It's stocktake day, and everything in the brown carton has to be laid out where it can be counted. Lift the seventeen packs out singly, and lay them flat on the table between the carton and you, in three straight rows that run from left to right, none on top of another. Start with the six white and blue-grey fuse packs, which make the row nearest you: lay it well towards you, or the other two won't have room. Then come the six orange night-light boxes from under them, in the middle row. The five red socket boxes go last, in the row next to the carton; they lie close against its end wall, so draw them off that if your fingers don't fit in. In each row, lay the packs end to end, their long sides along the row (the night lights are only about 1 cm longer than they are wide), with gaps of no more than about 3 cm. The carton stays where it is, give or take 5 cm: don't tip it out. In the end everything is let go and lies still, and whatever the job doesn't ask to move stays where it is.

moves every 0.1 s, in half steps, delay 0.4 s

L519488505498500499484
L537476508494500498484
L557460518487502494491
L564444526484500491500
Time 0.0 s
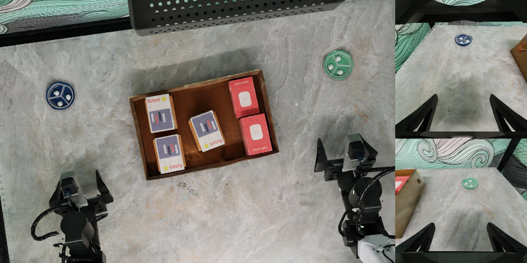C588 R586802258488545589599499514093 L421806231475555580596503528093

L564446526478498490500
L565464513470496490500
L565478503463496490500
L566486501459496491500
L566492501457496490500
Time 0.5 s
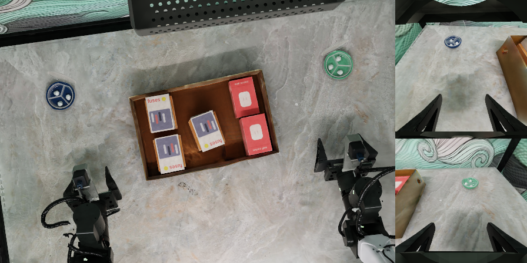C588 R586802258488545589599499514093 L431800236480559578597502523077

L564496501456496492500
L565496497456498492500
L567494498458498493500
L569492498458500493500
L571490497460500493500
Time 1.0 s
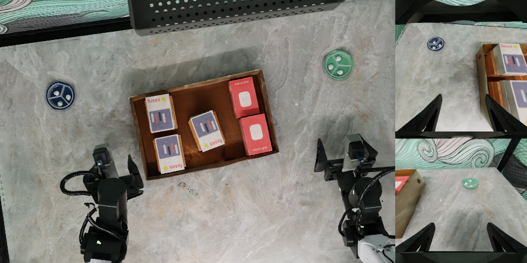C588 R586802258488545589599499514093 L447790243487572568598498520077

L571492497461502491500
L567494491463502490500
L550502485469500492500
L543510481472500495500
L538514481476500498500
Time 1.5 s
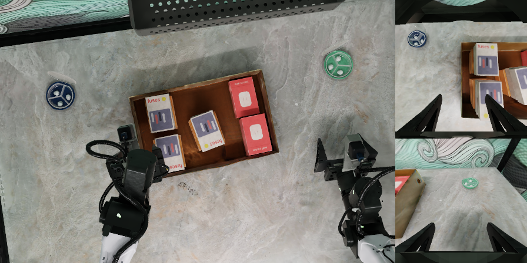C588 R586802258488545589599499514093 L462785249493585553598497519077

L538512490480500499500
L533510492484500498500
L525508490486500498500
L517510490488500499500
L517514492489500501500
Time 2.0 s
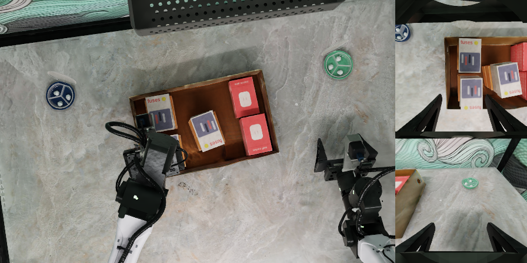C588 R586802258488545589599499514093 L472784251497591541598495518077

L517518492491500502500
L518520495491500502500
L516518494491498502500
L511512497493498502500
L505508495
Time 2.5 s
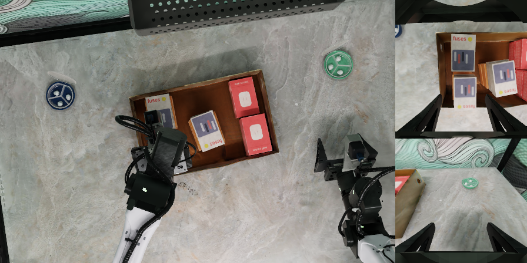C588 R586802258488545589599499514093 L475785251498593537598495518077

L504504495
L504502495
L504502495
L504502495
L501502496
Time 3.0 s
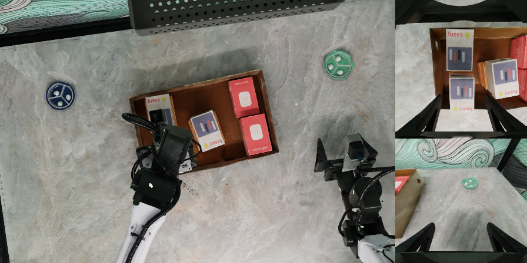C588 R586802258488545589599499514093 L477788251497594534598496518077

L499504496
L499504498
hold
hold
hold
hold
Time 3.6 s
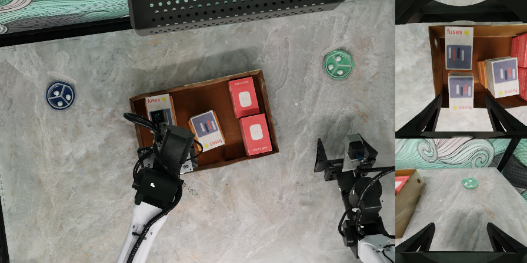C588 R586802258488545589599499514093 L478788251497594533598497518077

hold
L498512501498500499500
L495526503494500500500
L496540501491500502500
L496548501489500503500
L496540501491500502500
L496530501493500502500
L496514501
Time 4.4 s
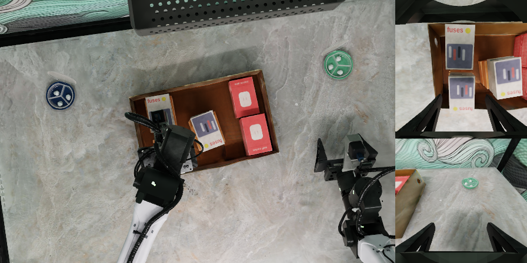C588 R586802258488545589599499514093 L478790251496595531598498519077

L496506501
L496502501
L495500503
L495500503
L495500503
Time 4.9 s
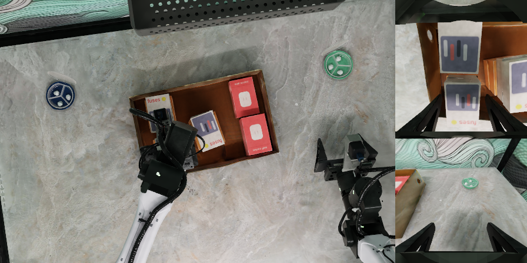C588 R586802258488545589599499514093 L478796250494596526598501519077

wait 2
L500500500501500498467
L500500500501500498467
L502500501501500498482
L502500501501500498488
L502500501501500498488
L502500501501500498488
R486492498500500500484
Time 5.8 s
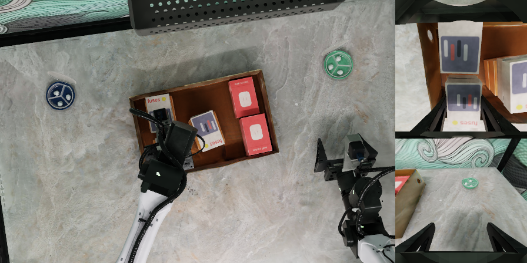C588 R586802258488545589599499514093 L478796250494596526598502519057

R469484498498500499484
R452478500496498499492 L501478496505500497490
R442468507496498501500 L501456496509500496490
R446466514496500501500 L501426490516502494490
R453472514494502500500 L502398486523504492490
R464482509492504500500 L502388484525506490490
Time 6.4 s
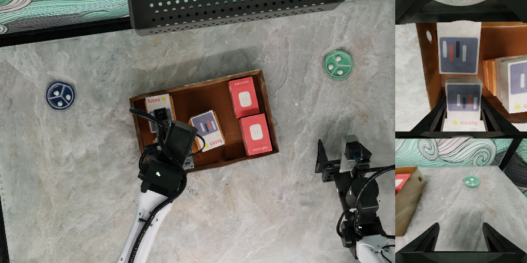C588 R584802257487547587599499515077 L478796251494596526598501518057

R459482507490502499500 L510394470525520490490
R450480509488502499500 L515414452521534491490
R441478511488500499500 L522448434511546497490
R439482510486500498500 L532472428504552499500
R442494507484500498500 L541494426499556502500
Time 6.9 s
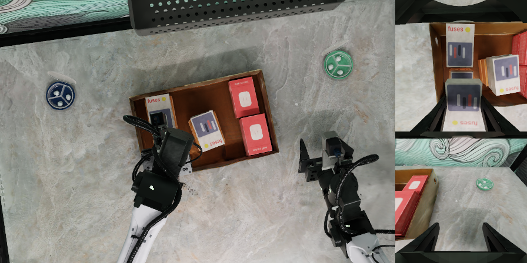C588 R572799258484551585598499519077 L478786249498594534598496517057

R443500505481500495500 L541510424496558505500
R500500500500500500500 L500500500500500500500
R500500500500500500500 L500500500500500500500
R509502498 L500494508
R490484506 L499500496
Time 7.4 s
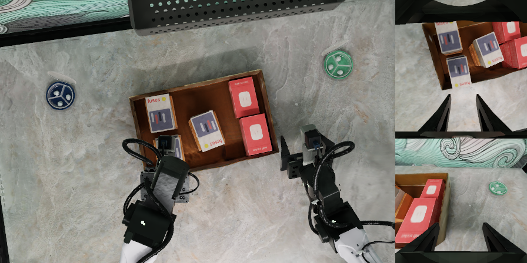C588 R559794260480556580597500524077 L480780237508593536600495492045

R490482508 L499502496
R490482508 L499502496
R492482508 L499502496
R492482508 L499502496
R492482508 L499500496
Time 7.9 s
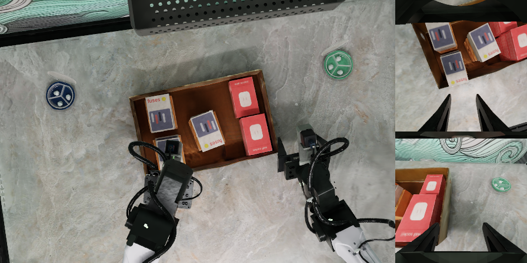C588 R559797259481559579597500523077 L482781236510593535599494488045

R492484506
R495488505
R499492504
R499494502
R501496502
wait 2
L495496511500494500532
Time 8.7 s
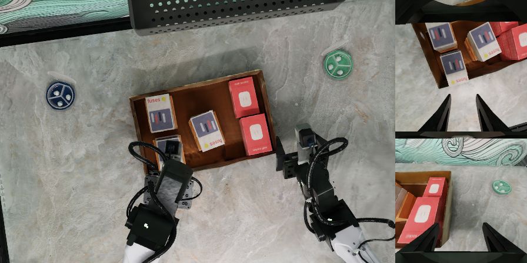C588 R557795260480558579597500524077 L482781236510593535599494488045

L491492525498486501532
L489508539496476501518
L486526550493468502500
L483540539491470502500
L483542531489472503500
L488530528489474503500
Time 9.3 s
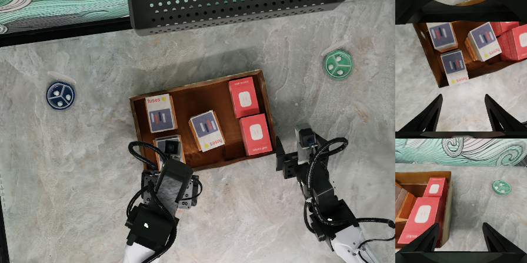C588 R557795260480558579597500524077 L482780237509593534599494490076

L490522530491476502500
L489522526493480504500
L487522517493484504500
L488520515493488504500
L491520518493490502500
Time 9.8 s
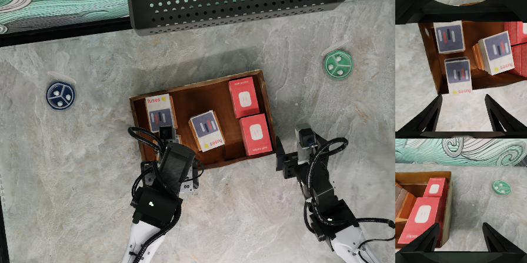C588 R557795260480557579597500524077 L480786242503595530600495505076

L489520518495492505500
L491522518495492505500
L492518514495494503500
L492512512497494503500
L491510510
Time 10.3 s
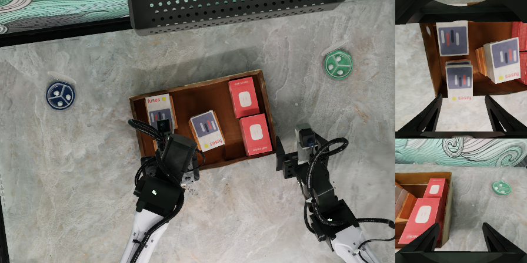C588 R557795260480557580597500524077 L480788244501596527599496511076

L493508511
L493508511
L493508511
L494508507
L495506503
hold
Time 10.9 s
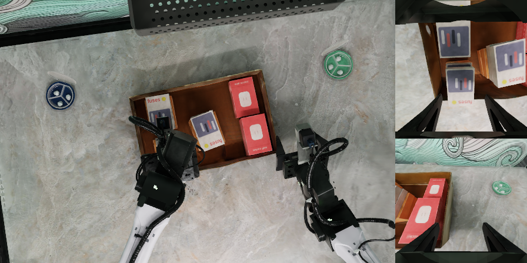C588 R557795260480557580597500524077 L480790245499597525599497513076

hold
hold
hold
hold
hold
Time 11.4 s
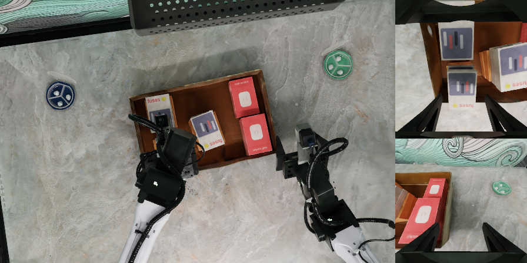C588 R557795260480557580597500524077 L479791246498597524599499515076

L498510499498502499500
L496516501496502501500
L496522501494502500500
L498524499494502500500
L501516498
L502512499496502501500
L502514499
L502518499
L503514497
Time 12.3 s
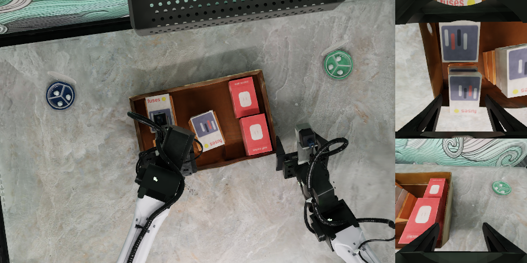C588 R557795260480557580597500524077 L478794246496597522599500516076

L503508497
L503508497
L503508497
L503508497
L503508497
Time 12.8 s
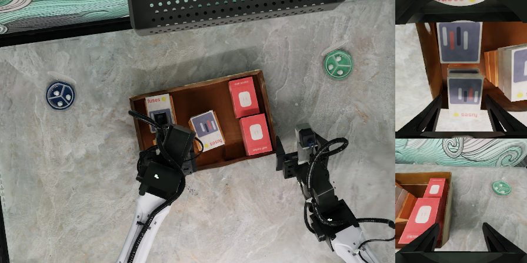C588 R557795260480557580597500524077 L478795247496598521599501516076

L501508496
L501506496
hold
hold
hold
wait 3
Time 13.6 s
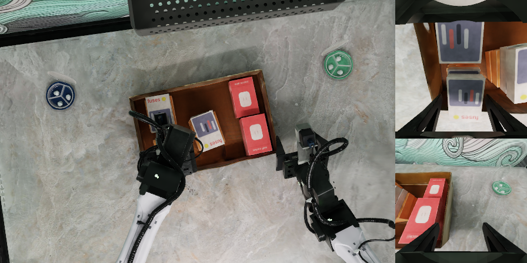C588 R557794260480557580597500524077 L478797246496598520599501516076

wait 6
L501498498498500499467
L501498498498500499467
L500498500498500499482
L500498500499500502488
L504476499504506499488
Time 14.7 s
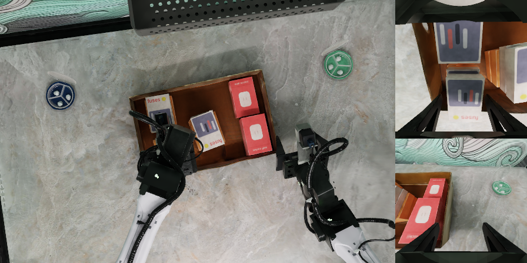C588 R557794260480557580597500524077 L478797246496598520599501515069

L509452498509510496488
L514428495516522494490
L519402491523534490490
L525396476526544488490
L530408458523550490490
R486492498 L537446442514554494490
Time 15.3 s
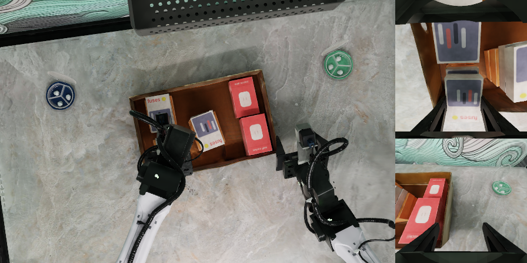C588 R557794260480557580597500524077 L478796246497598520599500513056

R473482499 L543478433507558496490
R454480500494498498500 L542500431504558501490
R446486500488498497500 L539508432504556501490
R444502499481500495500 L538506436506556502490
R447524498475502491500 L536506437506556500490
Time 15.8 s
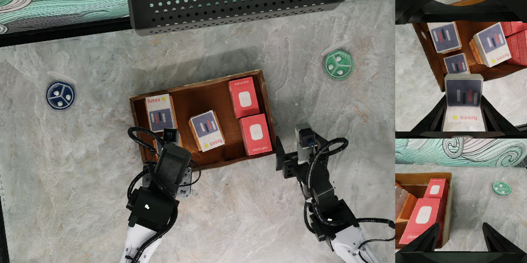C588 R556794260480557580597500525077 L480783238507596527599497487056

R450542493470502488500 L536506437508556500490
R453544491471502486500 L536510437508556500490
R453540491473502486500 L536512437509556498490
R452536493475500487500 L536514437509556496490
R452538493475500487500 L533516439510554494490
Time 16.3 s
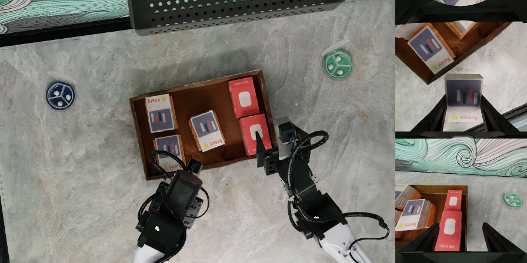C588 R542784263474556578595503530077 L486789223511598518589499454056

R452540493473500486500 L534518437510554492490
R452540493473500486500 L535518439511554491490
R450540493475500485500 L538520438511556491490
R451542491475500485500 L539520440509556488490
R451544489473500484500 L540520438509554488490
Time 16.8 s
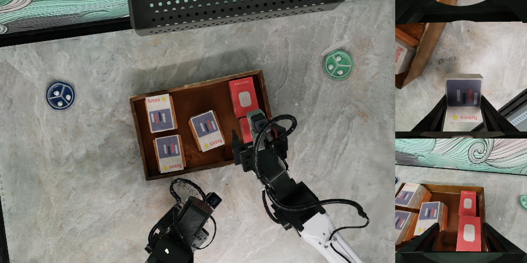C588 R529783264472564572594503534077 L490796208512598512568500427056

R453546489473500484500 L540522438508554486490
R458548488475500485500 L538520444508550486490
R475550485477500485500 L533510461508538486490
R482554483479500484500 L533506470508528488490
R486554484479502484500 L532504475508522488490
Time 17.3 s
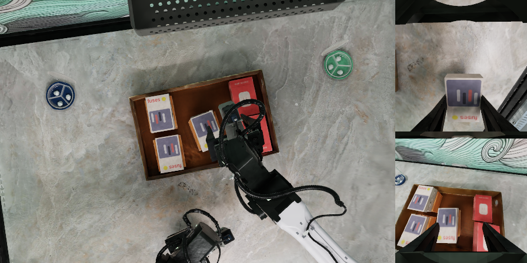C588 R514781267471570565593504537077 L494803194516598507540500408056

R485552486483502487500 L528506472506518487490
R488552484483502487500 L523506477505514489490
R494552484485502488500 L521502483505510489490
R495550488487502488500 L524500488505508489490
R497552489489502489500 L521502491505504489490
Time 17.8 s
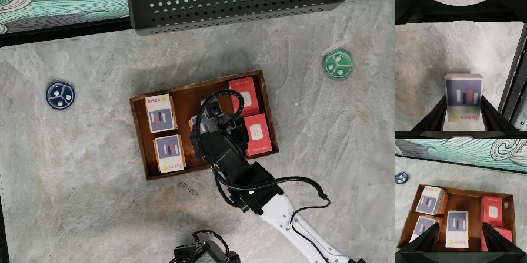C588 R507781267472574561592504538077 L498808185519598504519501402056

R495552488489502489500 L519504493503502488490
R495554488489502489500 L517504492503502490490
R497550489489502489500 L519502493503502490490
R501548490491504489500 L520498495503500490490
R505544491491504489500 L517496498503500490490
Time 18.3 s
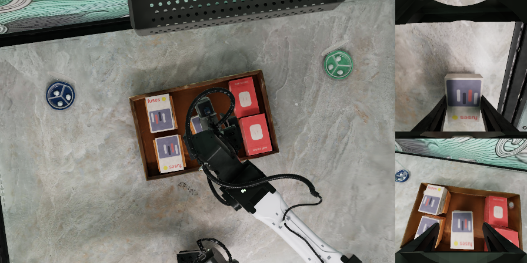C588 R504783266473576558592504538077 L499811181520598504514501401056

R506544491491504489500 L515496500503498490490
R506542491491504489500 L513496499502498492490
R508544492491504489500 L513494499502498492490
R508540492492502490500 L513494499502498492490
R507526496496502493500 L511494499502500492490
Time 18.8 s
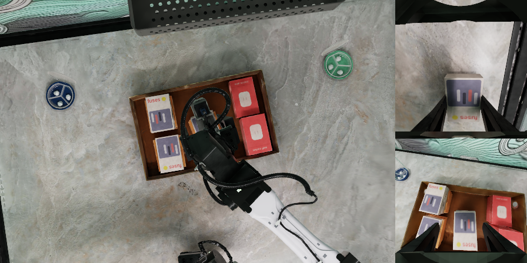C588 R502784266473577557592504539077 L500812180521598504512502401056

R507510498 L509494498
R504502499 L506496500
L504498499
hold
hold
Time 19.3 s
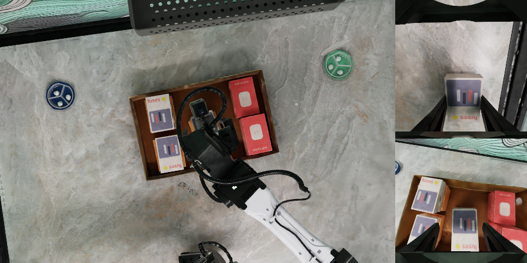C588 R503789265477580555593501537077 L501812180523597505513502401056

hold
hold
hold
hold
hold
hold
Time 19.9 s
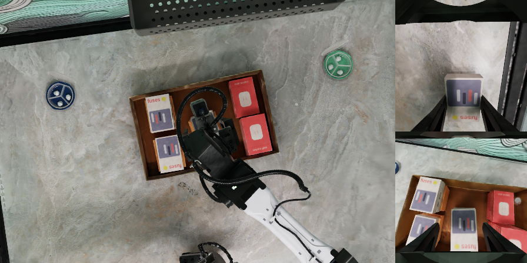C588 R503789265477580555593501537077 L502811180524597505513502401056

hold
R501510502498498499500 L495508496494500507490
R503524505497498497500 L489516493491500512490
R503532505495498496500 L489520493491500512490
R501536504495498496500 L491522495493500511490
R501534504495498496500 L498512499496500505490
R499526504 L499508502
R498518506 L499508502497500503522
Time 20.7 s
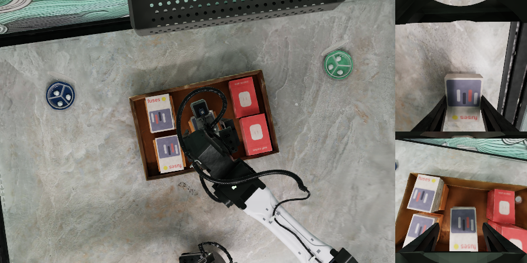C588 R504790265478581554593500537077 L501812179522597504513501401056

R497514503 L499508502497500503522
R498512506 L499506502497500503516
R498512506 L499508502
R497512503 L499504502
R495506503
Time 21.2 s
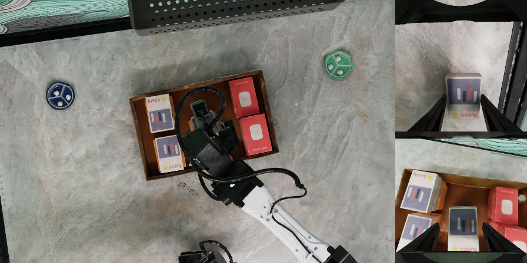C588 R504793264479582553593499537077 L500814179521598502513500401069

R495498503 L503496505
R497494503 L501496502
R499494504 L499480498501500498500
R499494504 L498464493502500499500
R499494502502500501467 L490442499
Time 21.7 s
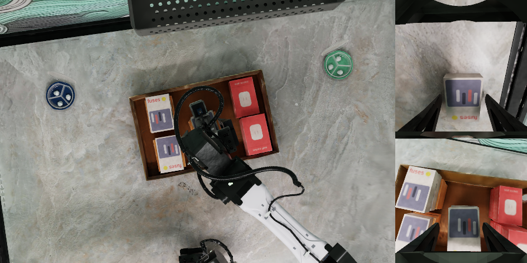C588 R503795264480583552593499538077 L500815179519598501513499401077

R499496502502500501467 L483426508
R499494502502500501482 L473434524503494497500
R498496501500500500488 L460450535501490498500
R497472497503500503488 L453468543498480499500
R495450495508500508488 L456472546499476498500
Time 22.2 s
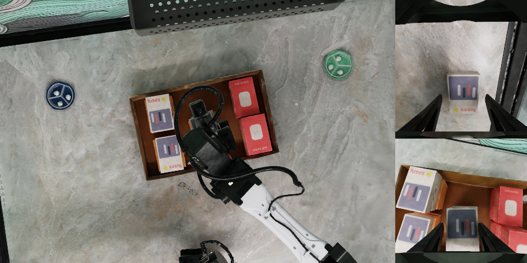C588 R503795265479583552592499538059 L501809179521598502513499401077

R498422485511500511490 L467474547500476494500
R501396480514500516490 L473476545502476492500
R506382477518500517490 L480480536502478492500
R519388462516500517490 L478480542504476493500
R531410448513498514490 L476478551505470491500
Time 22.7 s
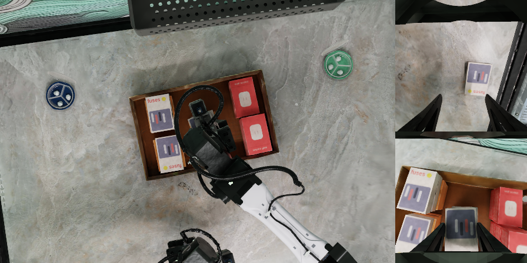C588 R503795265479583552592500538056 L494801188522597505525499403077

R545444435506490508490 L475478562505464489500
R551464433505482504490 L476480566505462489500
R551478435502472501490 L480482567505462489500
R548486436502464501490 L481484571507460489500
R548490438502460501490 L483482572509460490500
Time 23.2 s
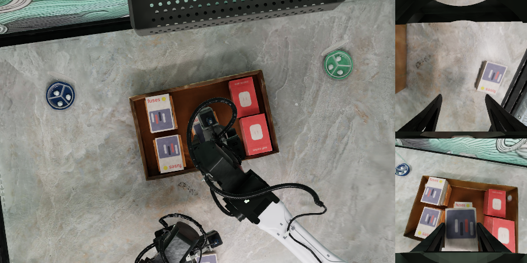C588 R507781259473578556592503539056 L488798197525596511541500409077

R552494439502460499490 L484482574509460490500
R550496439502458499490 L483482576509458490500
R546500438502456499490 L480482580511458491500
R546504436502456501490 L480482582513458491500
R547508434502456501490 L478482581512456493500
